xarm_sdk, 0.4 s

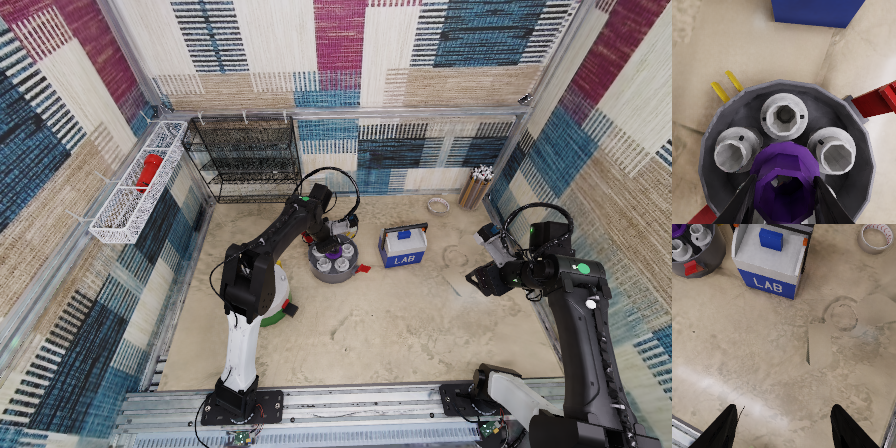R 238 -299 242, 52 25 -82, 43 -90 0, 66. L 427 63 106, 14 -37 -92, -97 -26 -4, 41. Camera -113 60 882, 63 -1 -78, -3 -100 -1
right.set_servo_cartesian([237.5, -299.1, 241.9, -179.9, -34.9, 25.1])
right.set_gripper_position(601)
left.set_servo_cartesian([426.9, 63.0, 105.7, -177.5, -22.9, -76.1])
left.set_gripper_position(378)

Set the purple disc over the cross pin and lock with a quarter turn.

right.set_servo_cartesian([237.3, -299.0, 242.0, -179.9, -34.9, 25.1])
right.set_gripper_position(610)
left.set_servo_cartesian([428.1, 65.0, 101.5, -177.8, -22.3, -75.4])
left.set_gripper_position(238)
